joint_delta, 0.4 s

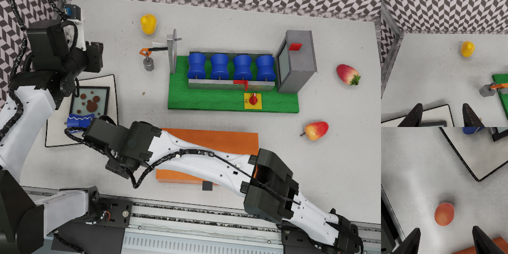R joints 75 140 127 -57 2 3, 145 234 73, 10 32 -94, 95 -32 -1, 63. L joints 8 76 50 -11 6 5, 396 341 197, 81 0 -58, 0 -100 0, 46. Camera -11 50 799, 33 2 -94, 10 -99 1

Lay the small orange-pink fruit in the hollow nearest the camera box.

R499596618429496501501 L500500500500500500499
